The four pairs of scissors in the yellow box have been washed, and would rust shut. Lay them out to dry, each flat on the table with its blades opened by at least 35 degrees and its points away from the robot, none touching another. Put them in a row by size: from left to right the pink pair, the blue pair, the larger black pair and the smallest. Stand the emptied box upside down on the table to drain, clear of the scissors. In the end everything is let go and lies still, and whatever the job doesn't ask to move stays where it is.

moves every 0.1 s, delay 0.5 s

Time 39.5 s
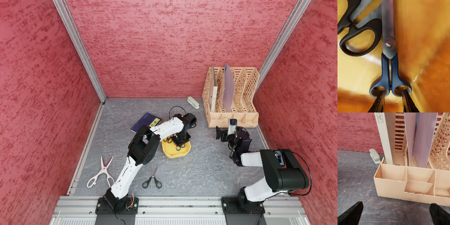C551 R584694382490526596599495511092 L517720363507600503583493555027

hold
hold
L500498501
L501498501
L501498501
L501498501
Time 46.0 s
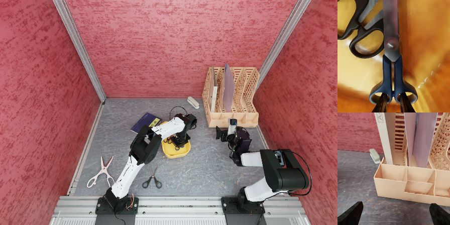C551 R584694382490526596599495511092 L515718361501600498584500555020

L441471460506514495490
L448475470510516491490
L452481476511516489490
L453487476511517490490
L452490475510517491490
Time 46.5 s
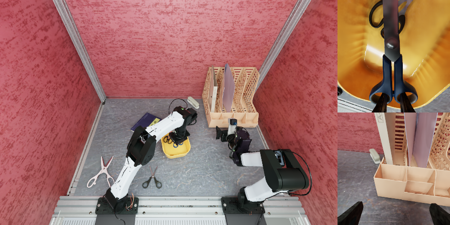C551 R584694382490526596599495511092 L508705354496600493586507551020

L451491474510518491490
L450491474510518492490
L449493472510518493490
L448494470509519494490
L445496467508519496490
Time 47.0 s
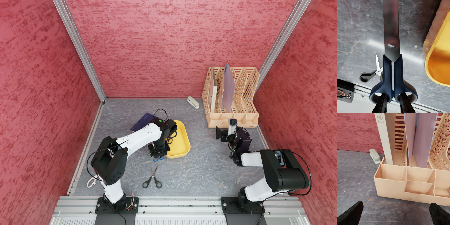C551 R584694382490526596599495511092 L482702333495599490593508535020

L452507479511518496490
L460519492515518496490
L478535503513515496490
L493545513513512497490
L502540518512509497490
